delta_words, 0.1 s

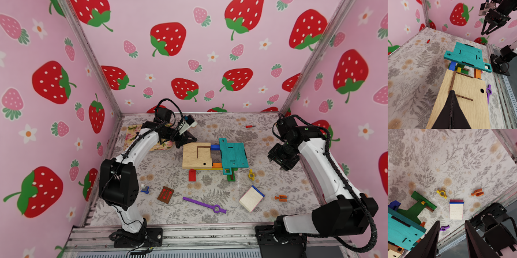R 365 686 357, 3 100 8, 67 4 -74, 46. L 1 664 473, 86 50 10, 23 -20 -95, 0. Camera 893, 0 78 63, 100 0 0

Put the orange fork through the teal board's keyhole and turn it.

R right 27 down 19 near 19 tipnear 5 cw 9 tipleft 6 close 1 L right 0 tipaway 0
